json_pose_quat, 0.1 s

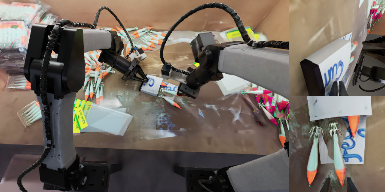R 312 -122 45, 7 28 -96, 93 -37 -4, 22. L 365 19 37, -29 -83 -48, -14 -46 88, 4. Camera 56 -1 549, 42 4 -91, 4 -100 -2
{"right": {"position": [0.312, -0.122, 0.045], "rotation": [0.097, -0.821, -0.553, -0.108], "gripper": 0.022}, "left": {"position": [0.365, 0.019, 0.037], "rotation": [0.503, 0.848, -0.138, -0.091], "gripper": 0.004}}

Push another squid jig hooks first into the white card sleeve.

{"right": {"position": [0.311, -0.124, 0.058], "rotation": [0.104, -0.810, -0.559, -0.143], "gripper": 0.023}, "left": {"position": [0.364, 0.020, 0.032], "rotation": [0.488, 0.856, -0.145, -0.093]}}
